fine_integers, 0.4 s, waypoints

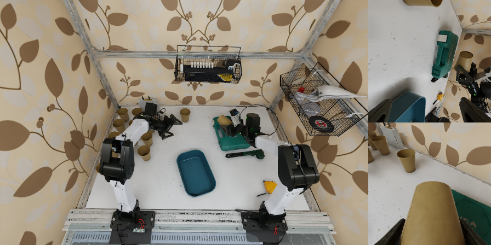R 478 -174 134, 70 56 -44, 62 -79 -2, 66. L 428 118 152, 27 -76 -60, 25 -55 80, 94. Camera -118 63 883, 63 1 -78, 1 -100 0
47832,-17390,13407,-22706,-7674,-14060,6572,42806,11843,15172,21757,4280,1585,9355

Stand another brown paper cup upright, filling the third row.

45014,-6695,12984,-19397,-11704,-13408,5570,43418,6083,16063,18956,5628,502,9399
